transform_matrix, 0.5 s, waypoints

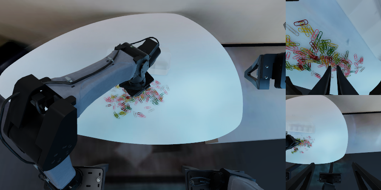R 275 -286 292, 44 3 -90, 2 -100 -3, 92. L 331 27 39, 5 -6 -100, 64 -76 8, 15. Camera 94 3 612, 35 2 -94, 3 -100 -1
right matrix: 0.899 0.018 0.439 0.275 0.004 -0.999 0.033 -0.286 0.439 -0.028 -0.898 0.292; gripper: 0.092
left matrix: 0.764 0.643 0.052 0.331 0.645 -0.762 -0.058 0.027 0.003 0.078 -0.997 0.039; gripper: 0.015

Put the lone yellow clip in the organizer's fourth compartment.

left matrix: 0.757 0.652 0.046 0.326 0.654 -0.756 -0.036 0.032 0.012 0.057 -0.998 0.041; gripper: 0.016
